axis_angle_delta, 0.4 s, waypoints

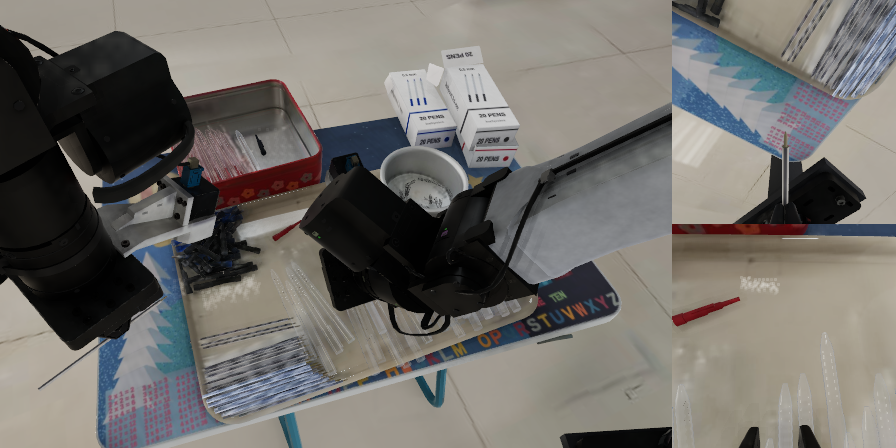R 246 -13 29, 62 21 -76, 30 -95 -1, 23. L 118 198 131, 0 1 -100, -71 -70 0, 2. Camera -72 42 491, 63 -7 -78, -7 -100 4

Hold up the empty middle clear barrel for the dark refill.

right position: 0.3 -0.3 -1.6; rotation: -0.68 0.72 0.16 1.8; gripper: 2.3
left position: 0.0 0.0 0.0; rotation: -0.21 0.75 -0.63 0.1; gripper: 0.0
